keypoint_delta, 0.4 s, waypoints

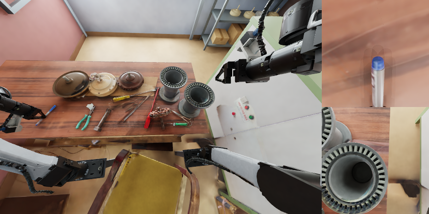R 274 272 252, -6 89 46, 100 2 9, 93. L -675 570 184, 1 100 -2, -94 2 33, 8. Camera 588, 4 91 42, 100 -5 0

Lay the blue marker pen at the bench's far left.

R500500500 L500498502506500497492501503
